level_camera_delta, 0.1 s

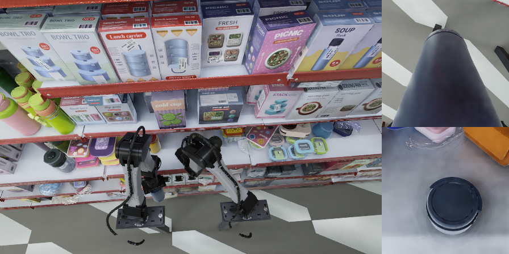R -32 1116 496, -5 59 81, 100 0 7, 93. L -213 1141 269, 0 99 -11, 92 4 39, 75. Camera 1181, -2 87 50, 100 2 0

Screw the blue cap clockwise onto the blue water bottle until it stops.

R503501498499500499501 L498500495499499500479
